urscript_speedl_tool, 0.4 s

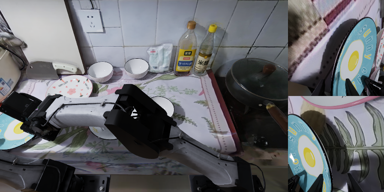R -372 517 274, -56 79 26, 78 60 -14, 39. L -518 517 224, 32 70 64, 45 -70 55, 34. Camera 544, -1 77 64, 100 1 0

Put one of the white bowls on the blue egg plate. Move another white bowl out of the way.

speedl(in_tool([-0.001, -0.002, 0.000, 0.00, 0.00, 0.00]), a=5) # right
rq_move(146) # right
speedl(in_tool([0.000, 0.000, 0.000, 0.00, 0.00, 0.00]), a=5) # left
rq_move(163) # left
